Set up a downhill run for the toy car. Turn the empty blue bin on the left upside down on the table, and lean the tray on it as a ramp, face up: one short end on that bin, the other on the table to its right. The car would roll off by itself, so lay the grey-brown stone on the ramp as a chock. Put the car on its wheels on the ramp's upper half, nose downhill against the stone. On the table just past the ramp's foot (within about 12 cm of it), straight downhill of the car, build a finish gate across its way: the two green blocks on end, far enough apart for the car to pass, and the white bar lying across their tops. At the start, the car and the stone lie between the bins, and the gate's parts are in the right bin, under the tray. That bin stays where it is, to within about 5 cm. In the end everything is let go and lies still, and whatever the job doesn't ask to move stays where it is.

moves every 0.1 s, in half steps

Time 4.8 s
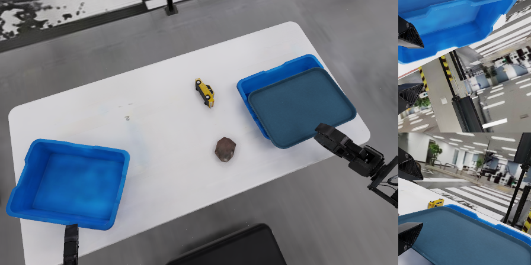C569 R586660316435527571536593498064e640605197 L422665253483510598533407515051e460605127

R540530484477500517494 L470544459499502472492
R536530488481500512500 L473538463499502478494
R532526488483500511493 L474536465499502480490
R532524488483500513494 L475532470499502478492
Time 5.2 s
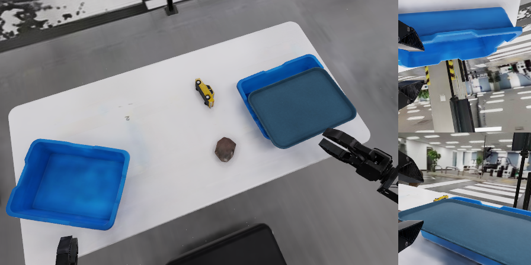C569 R593665313432530567526595484057e644603201 L418673245487513598516402515042e455604128

R531522490485500512495 L474530472498502482494
R524518494488500510500 L480524478498502487500
R517516493488500509494 L483520481500500489494
R515514493489500507495 L486516484500500489494
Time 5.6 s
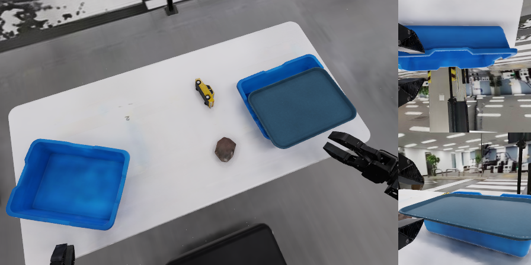C569 R598668312430530565519595476051e646602204 L414677241489514598506401515036e451603130

R513512494492500505500 L491514488499500491500
R510510495494500504500 L491510490500500494500
R508508495494500504500 L493510491500502494500
R508508495494500506500 L493510491500502494500
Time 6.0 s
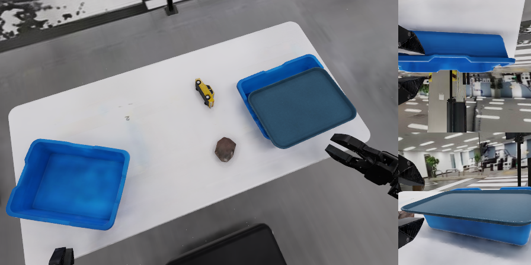C569 R600670311429531563515595471049e647602206 L412679239491515598501401515033e449603131

R510508495494500506500 L492510493500500494500
R507506498495500502500 L496508494
R503504499 L497504497
hold
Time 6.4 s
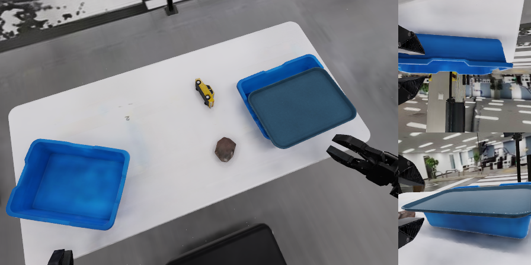C569 R601671310429531563514594469049e647602208 L411681237491515598499401515033e448604132

hold
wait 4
R497516514 L496506518504504499500
R494532528 L492514535508506501500
R491540537 L488518547510506502500
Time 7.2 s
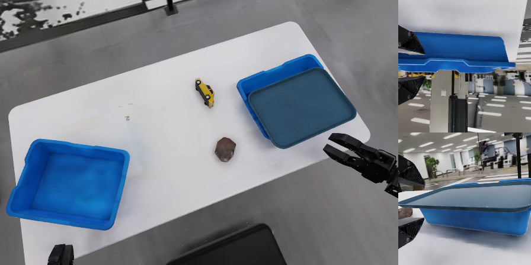C569 R600675313428531562514594469049e646604212 L410682242494511599499401511033e446607137

R490540541 L490518545510506502500
R491530537 L491516543508504503500
R490520533 L491514542506504502500
R489516530 L495508537
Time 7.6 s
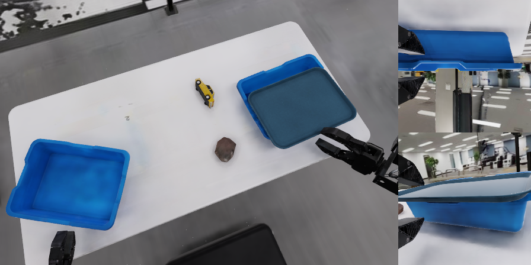C569 R598681320429531563514594469049e644608220 L409685250497506600501400506033e444613147

R487512529 L497506533
R487510529 L500504530
R487512529 L502504530
R491508518500502500460 L500502519502500501468
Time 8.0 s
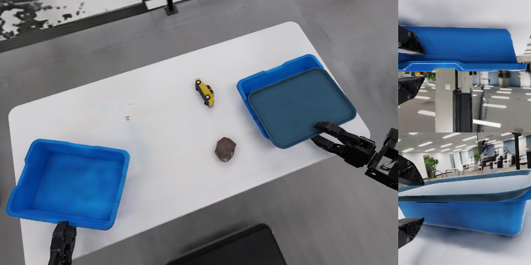C569 R596683326429531563514594469045e641611225 L408685256497505600501400506028e443616151

R495502507500502500460 L502500507502500501468
R500502500500500500461 L502502501500500500477
R502500501500500500480 L503502497498500499491
R503508499498500499493 L501500496498500499491
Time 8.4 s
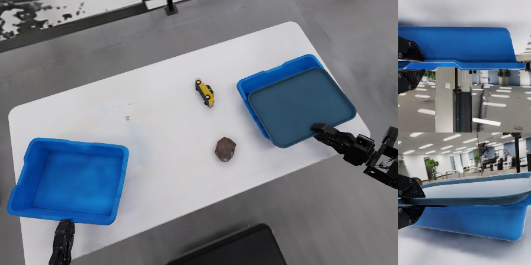C569 R595682327428530563513594470009e641611226 L408685256497505600501400505011e444616151

R503510497498502499493 L501502496500500500491
R503508497499502497493
R503506497
R503506497
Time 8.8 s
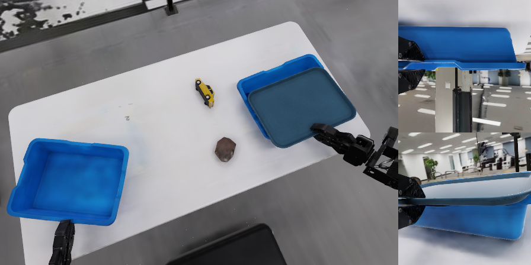C569 R595683327429530563513594470009e641611225 L408685256497505600501400505011e444615150

R503482497 L500476500
R503456499 L500452500503500499491
R500436500 L500432500506500500491
R498420506 L499428502508500501491
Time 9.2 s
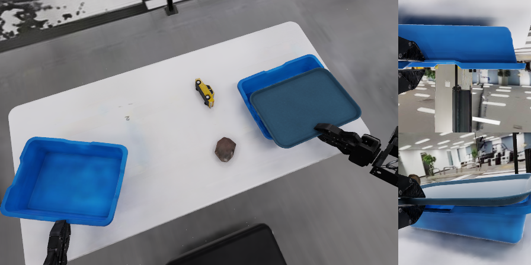C569 R596677325430534563514593466009e643608221 L409677256497504600500400504010e444612145

R495414509505498504493 L499428502509500499491
R495420509505498504493 L500432500507500498491
R494446506 L500458500
R492470505 L499482502
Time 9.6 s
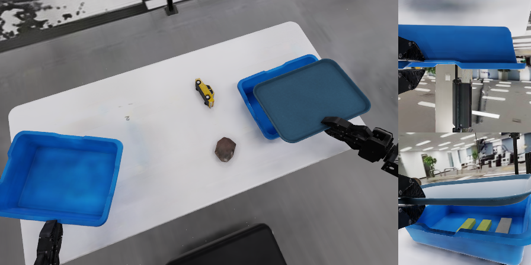C569 R597667326429533563514593467009e646605217 L409667256497501600500400501010e444608140

R492482504 L499494502
R492480505 L499494502
R494480506 L499494502
R493480508 L499494502
R494486504 L499494502
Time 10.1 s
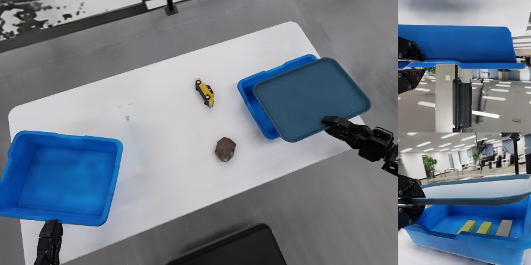C569 R596666326429532563514594468009e646605217 L409667256497501600500400501010e444608140

R495490502 L500496500
R497494501
hold
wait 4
L511486498498496510491
